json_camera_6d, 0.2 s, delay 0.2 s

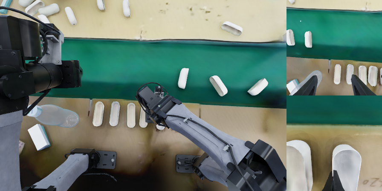R 61 91 666, 1 19 98, 100 2 -1, 0. L -217 -69 439, -2 -23 97, 100 -2 1, 59. Camera 702, 0 -27 -96
{"right": {"position": [0.061, 0.091, 0.666], "rotation": [0.027, -0.982, 0.187, 1.000, 0.024, -0.014], "gripper": 0.000}, "left": {"position": [-0.217, -0.069, 0.439], "rotation": [-0.017, -0.973, -0.230, 1.000, -0.020, 0.012], "gripper": 0.059}}

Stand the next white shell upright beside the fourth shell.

{"right": {"position": [0.066, 0.085, 0.667], "rotation": [0.045, -0.989, 0.141, 0.998, 0.039, -0.045], "gripper": 0.000}, "left": {"position": [-0.217, -0.069, 0.439], "rotation": [-0.017, -0.973, -0.229, 1.000, -0.020, 0.012], "gripper": 0.060}}
